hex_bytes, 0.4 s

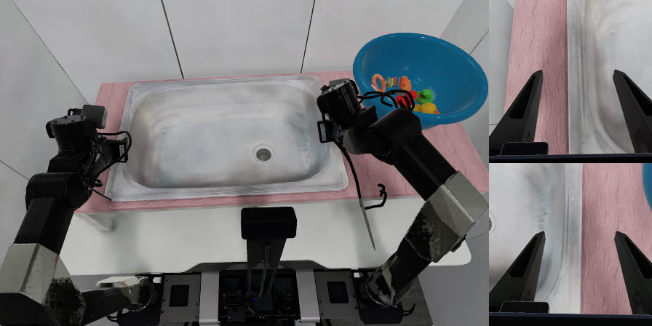R 211 532 426, 10 67 74, 98 -21 6, 65. L -341 543 395, -15 56 81, 98 21 4, 66. Camera 804, -2 86 51, 100 3 0

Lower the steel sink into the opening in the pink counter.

done
